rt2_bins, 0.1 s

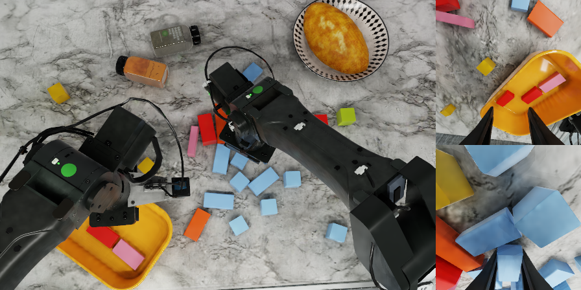R 334 -73 13, 0 0 -100, -54 -84 0, 28. L 237 151 124, 6 2 -100, -100 -1 -6, 46. Camera 152 -3 749, 25 -1 -97, -6 -100 0

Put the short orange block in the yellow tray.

0 128 127 137 129 125 128 255 126 121 127 127 129 141 123
